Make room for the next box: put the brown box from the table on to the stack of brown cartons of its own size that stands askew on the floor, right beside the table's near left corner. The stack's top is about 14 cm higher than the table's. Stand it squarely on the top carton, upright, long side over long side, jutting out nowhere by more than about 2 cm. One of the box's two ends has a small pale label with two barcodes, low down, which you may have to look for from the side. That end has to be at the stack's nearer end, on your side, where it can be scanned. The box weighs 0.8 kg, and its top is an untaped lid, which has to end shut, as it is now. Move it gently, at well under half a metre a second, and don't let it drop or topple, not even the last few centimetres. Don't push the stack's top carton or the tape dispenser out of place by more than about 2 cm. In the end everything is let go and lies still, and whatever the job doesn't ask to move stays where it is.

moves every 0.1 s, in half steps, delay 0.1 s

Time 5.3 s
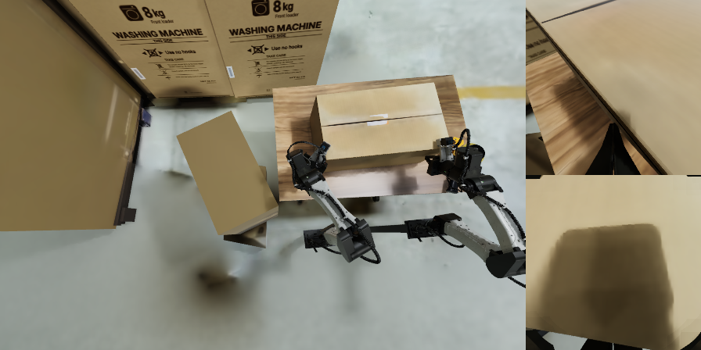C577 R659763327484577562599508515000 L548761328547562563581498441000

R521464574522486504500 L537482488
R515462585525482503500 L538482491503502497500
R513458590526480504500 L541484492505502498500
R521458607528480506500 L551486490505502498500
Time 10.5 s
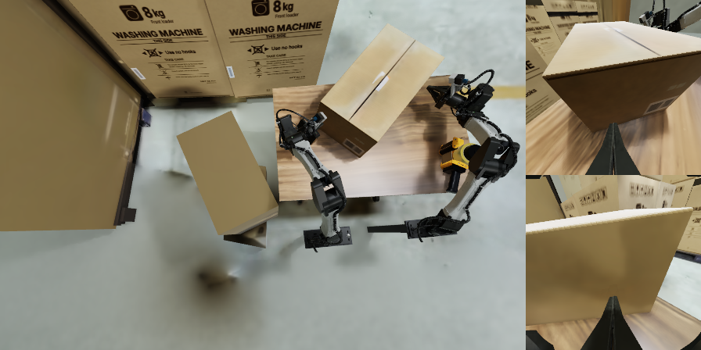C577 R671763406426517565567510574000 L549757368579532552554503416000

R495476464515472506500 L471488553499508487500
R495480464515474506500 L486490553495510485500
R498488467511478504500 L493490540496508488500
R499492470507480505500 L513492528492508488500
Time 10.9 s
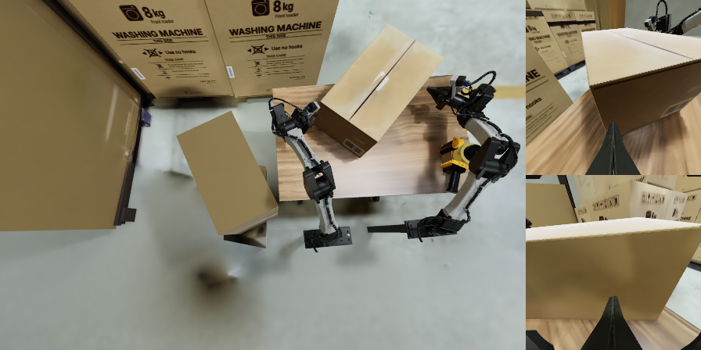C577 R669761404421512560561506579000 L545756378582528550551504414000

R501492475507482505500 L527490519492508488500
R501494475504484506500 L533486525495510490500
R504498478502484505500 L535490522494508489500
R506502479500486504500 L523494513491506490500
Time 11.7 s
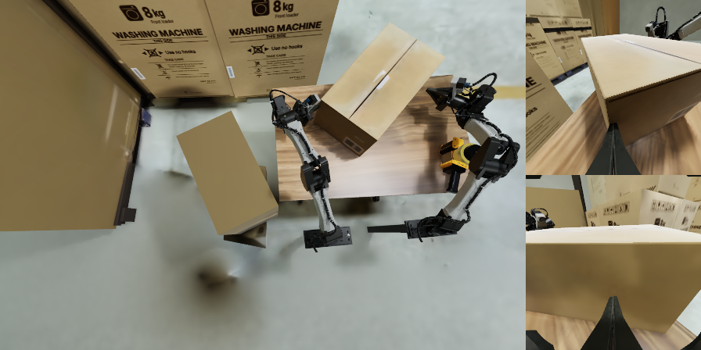C577 R667758401416508554555502584000 L548756383585524546547503412000

R507512481496488505500 L538494512493506491500
R506514483496488505500 L540494513493506491500
R508514484496490505500 L534494513494506493500
R509514486496492505500 L529496509496506494500
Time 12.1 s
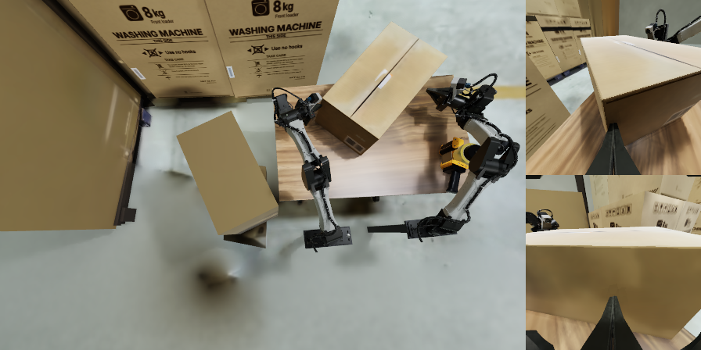C577 R666758401415507553553502585000 L551755384587523544546501411000

R509516486494492504500 L523496507498504495500
R509518486494492504500 L520496503495504496500
R509520486494492504500 L518496503495504496500
R511520489494494504500 L518496503495504496500
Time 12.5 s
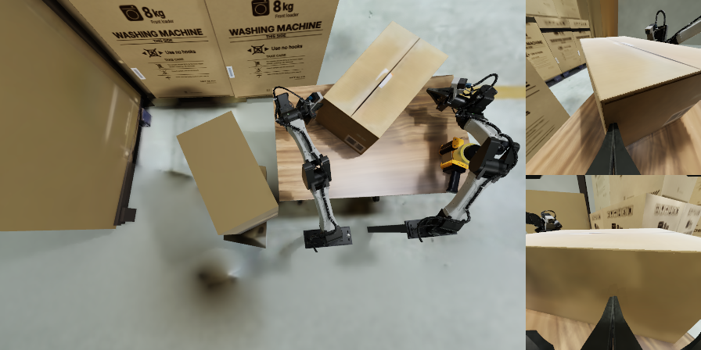C577 R666757400414506551551502586000 L552755385587523544545501411000

R508520495493496502500 L517496500495502496500
R503520497495498502500 L513496499495502496500
R498520499495500502500 L510498497
R497518501 L505498498
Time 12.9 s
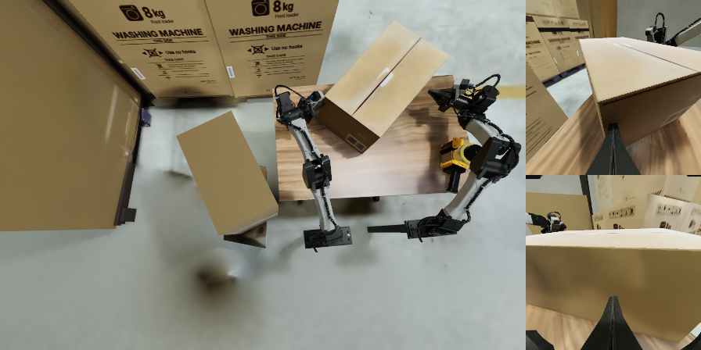C577 R668758399413505550550503587000 L554755385588522543544499410000

R499512502
R499502504
hold
R499496502
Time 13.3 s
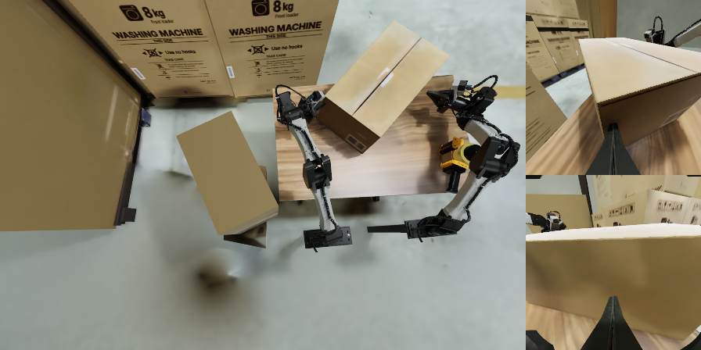C577 R668760399413506550550505586000 L554755385588522543544499410000

R499496502
hold
hold
hold
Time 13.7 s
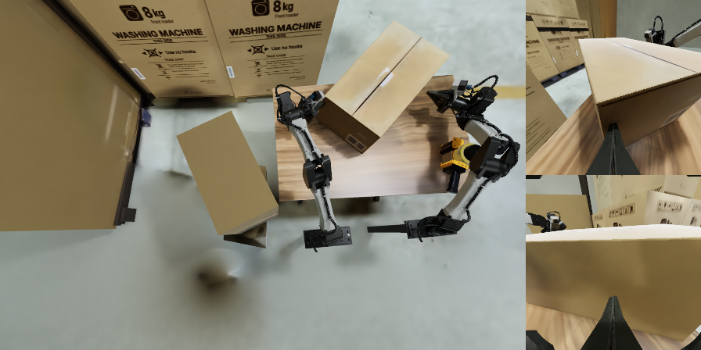C577 R668760399413506550550505586000 L554755385588522542544499410000

hold
hold
R516500487499508497500 L470500510504492495500
R534500472498514495500 L441500520506482490500
R536494473500514494500 L438500521506482490500
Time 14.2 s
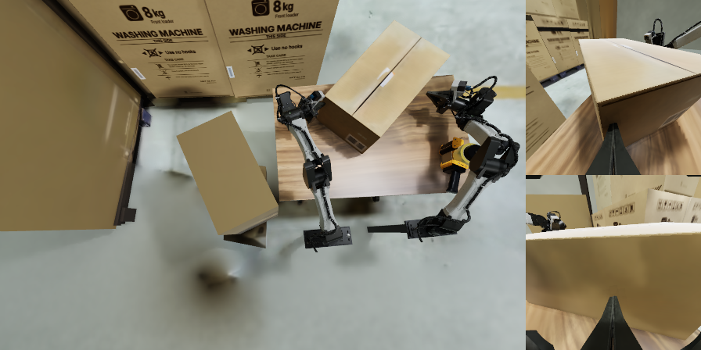C577 R668766396414508550551511585000 L554758385589517543544492411000

R554460465509520488500 L452492542511482500500
R566436457515526484500 L470466561518484505500
R554432461514522486500 L474468556519486507500
R550436453513518483500 L499478549514490508500
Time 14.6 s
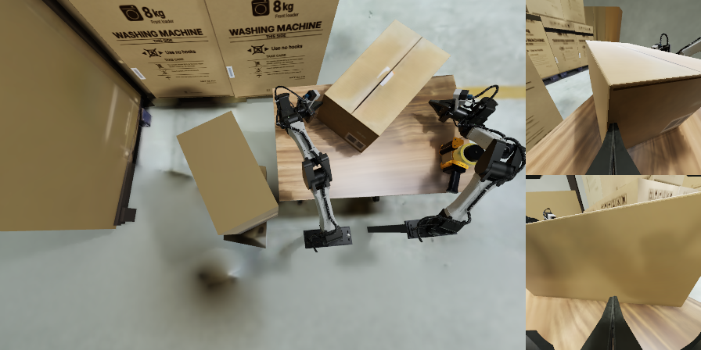C577 R676766390420510559559510580000 L552757390588514546547492412000

R546448442508516484500 L529490543512494509500
R530462449503512486500 L530498535511496511500
R525458441501508485500 L529502509509496510500
R518458430502504484500 L522506483506496511500
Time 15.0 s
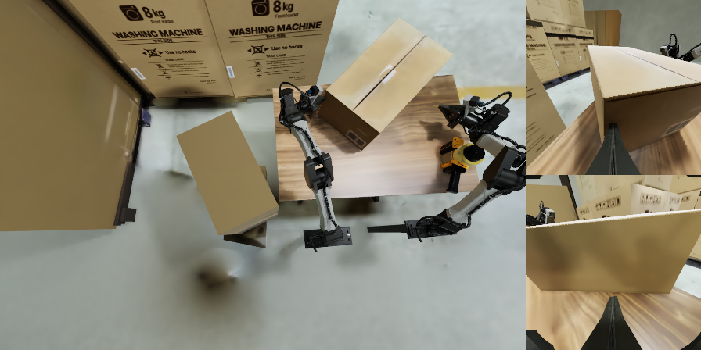C577 R681763383424514563564506576000 L557755392589513544545494411000

R509464437501502487500 L505506481506494511500
R512464430501502487500 L505484465511494515500
R510466423499500487500 L507462449517496517500
R506472429498500489500 L504458450517496517500
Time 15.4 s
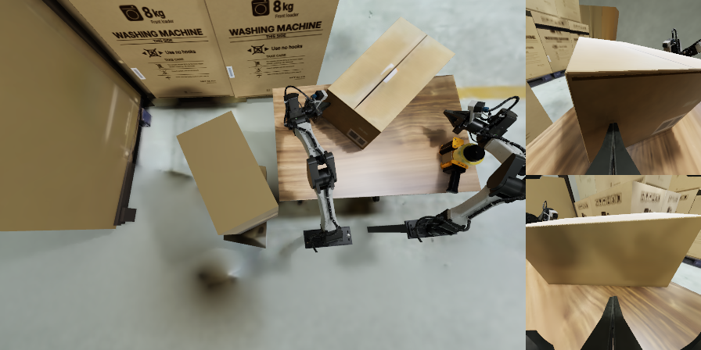C577 R683761373426519564566505575000 L563760385590515541542488410000

R504468427500500489500 L507460447516498519500
R501470423499498491500 L508474439514498518500
R500472421497498492500 L511488431506498517500
R502468417498500493500 L519492428506500517500
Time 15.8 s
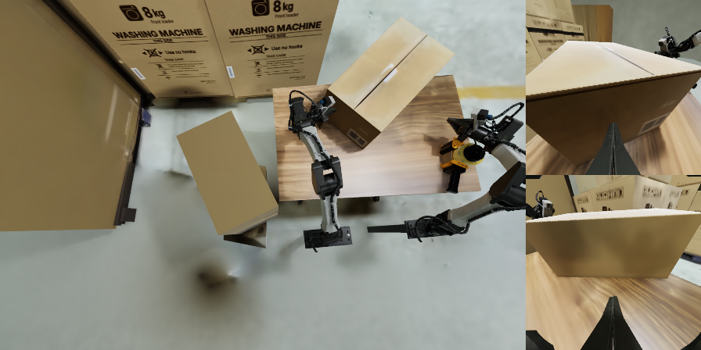C577 R685760364427523565567503574000 L568757376591516537539491408000

R495468412498498493500 L523488429508500518500
R492470415498498493500 L522490431508500518500
R489468417498498493500 L526490433507500520500
R486470413498498495500 L528492433507500520500
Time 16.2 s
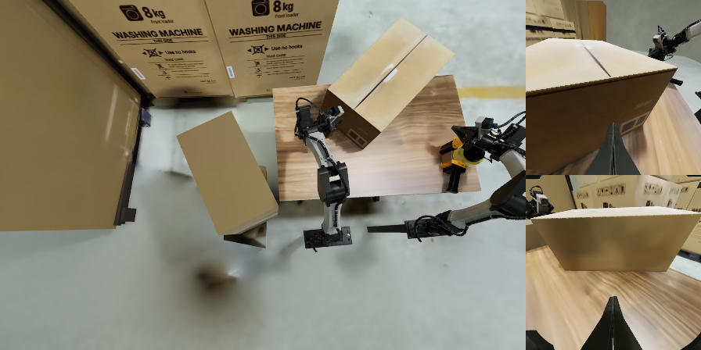C577 R686758354429527565568501574000 L575755365593518532534493406000

R483472414495498496500 L526498437507498520500
R480472417495498496500 L529500436507500520500
R478474419495498496500 L532500439507498520500
R476476422494496498500 L530500445507498520500
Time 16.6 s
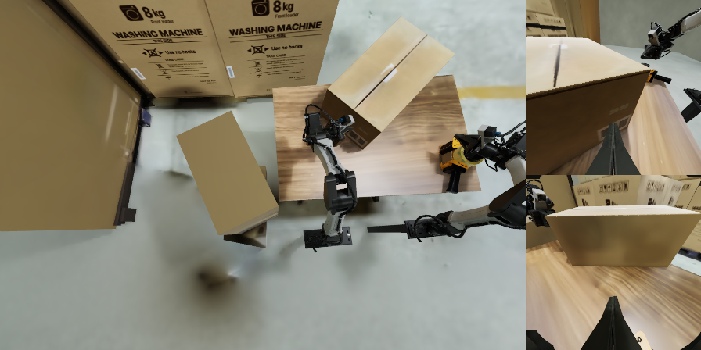C577 R686756344430530565568500573000 L584754353594521526528492404000

R477476427494496498500 L533500446507498520500
R474476432494496498500 L535498453511498521500
R473476436494496498500 L531500458510496519500
R470474439496496499500 L535500460510496519500
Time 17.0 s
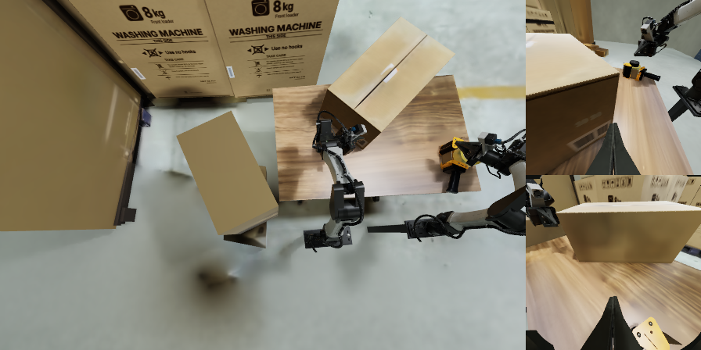C577 R684756337430533564567500574000 L594754342595525520522493403000

R470474439496496499500 L538500463510494519500
R474476451 L520500480511492517500
R478478462 L514500490511490515500
R483480472 L510500497511488515500
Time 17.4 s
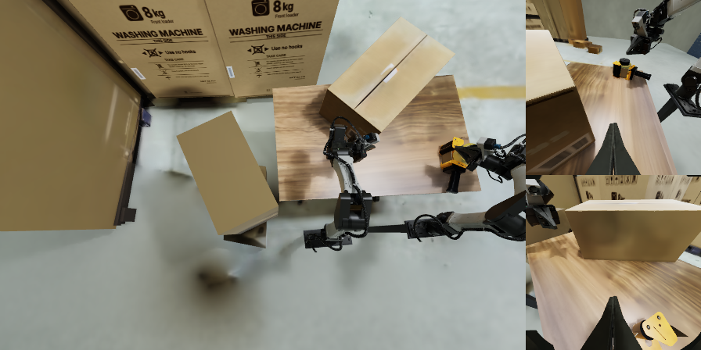C577 R683755333430535562566499575000 L603754334595527515517493402000

R484480475 L490492515510488514500
R485478477 L475480533510490512500
R487478478 L458472548511490511500
R488482480 L459480544511490511500
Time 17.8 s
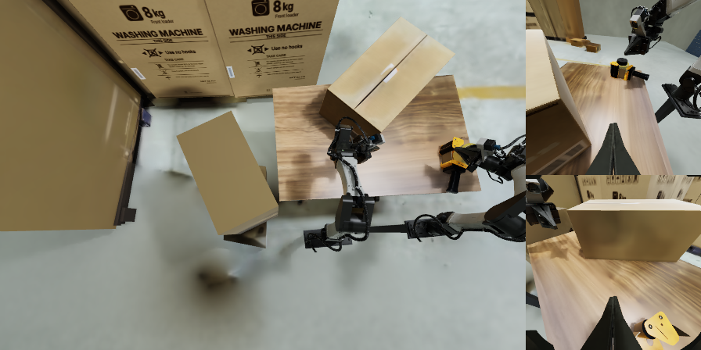C577 R682754331430535562566498575000 L606750334595529514516495401000

R489488485496500505500 L456498537505490510500
R493494491495500507500 L456506530503490510500
R495498496496500505500 L457500533503492508500
L457496533506492507500
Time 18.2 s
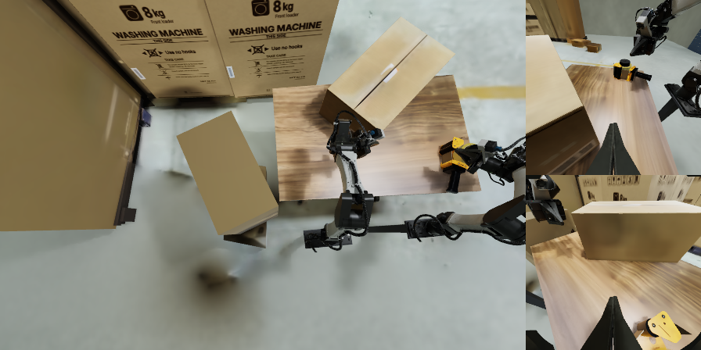C577 R681753329430535562566501575000 L603749338594530514516496401000

L459494529506492507500
L460496526506494507500
L462494526504494506500
L463496524505494504500
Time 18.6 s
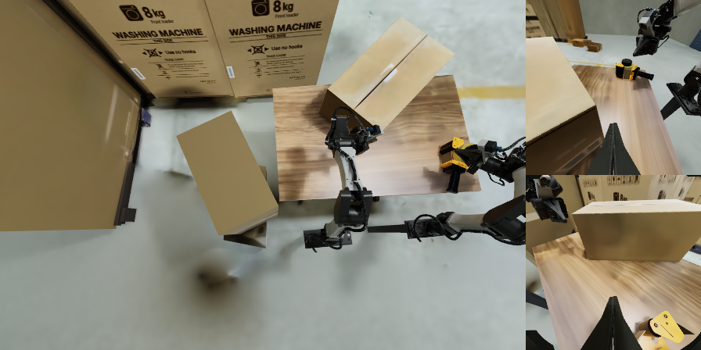C577 R681753329430535562566501575000 L601747341594531514516497401000

L465500519505492504500
L469502514505492504500
L469502514505492504500
L471502515505492504500
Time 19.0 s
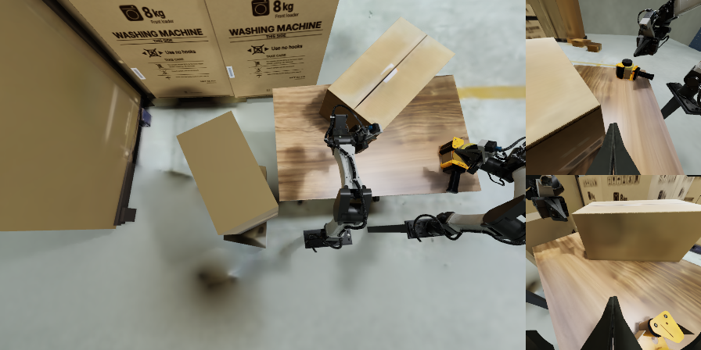C577 R681753329430535562566501575000 L601747341594531514516497401000

L471502515505492504500
L475502514505494504500
L484502509503496503500
L493502506
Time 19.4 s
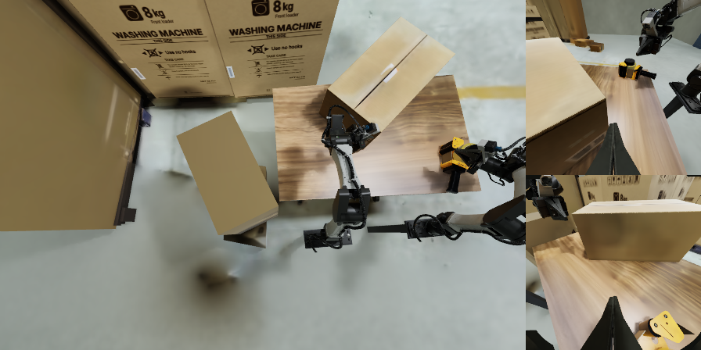C577 R681753329430535562566501575000 L598747342594531517518499402000

L497504503
L499506504
L499504504
L499504504
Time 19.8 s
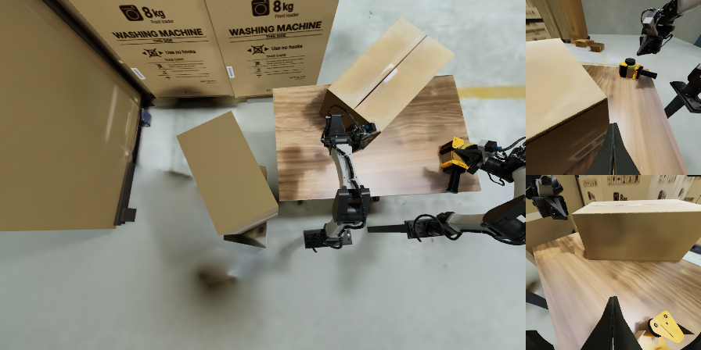C577 R681753329430535562566501575000 L598747343594531517518499402000

L499504502
hold
hold
hold
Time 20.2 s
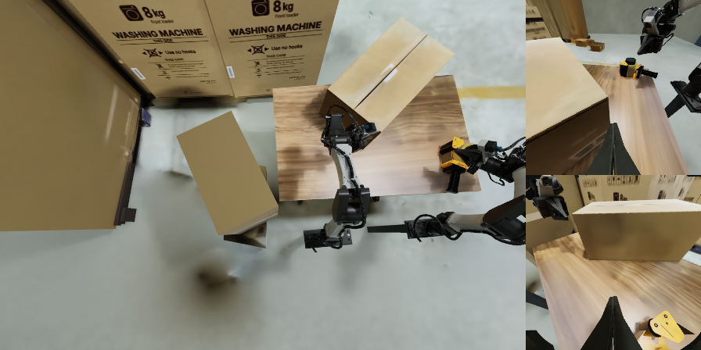C577 R681752329429535562566501575000 L597747343593532517519499402000

hold
hold
L475506516501492498500
L449510532500484494500
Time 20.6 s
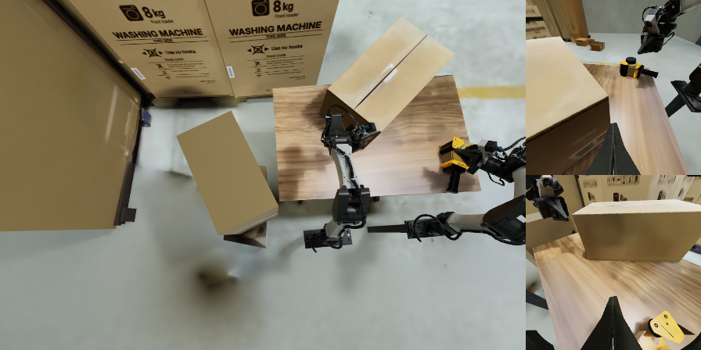C577 R681752329429535562566502575000 L597747343593532518519499402000

L450512530500484494500
L445516537502482490500
L447518538502484488500
L437524542501482485500
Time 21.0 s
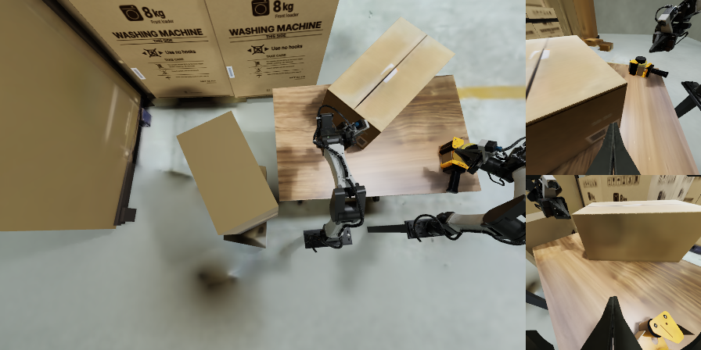C577 R681752329430535562566501575000 L587749349591531529530500405000

L454518532501486485500
L455514528504488484500
L454510532506488483500
L439512541506484483500
